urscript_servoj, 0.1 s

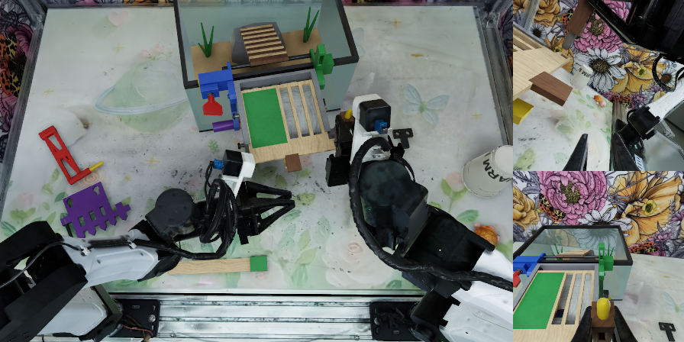R joints 51 56 45 -8 39 12, 283 -123 284, 95 18 -25, 18 -98 -1, 18. L joints -49 88 20 70 28 -35, 189 -34 179, 22 -98 2, -81 -17 56, 24. Camera -1 3 844, 34 2 -94, 1 -100 -2
servoj([0.8849, 0.9825, 0.7925, -0.1388, 0.6798, 0.2104]) # right
rq_move(207) # right
servoj([-0.8552, 1.5309, 0.3444, 1.2167, 0.4972, -0.6056]) # left
rq_move(191) # left

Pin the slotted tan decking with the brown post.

servoj([0.8882, 0.9788, 0.7613, -0.1304, 0.6830, 0.2122]) # right
rq_move(255) # right
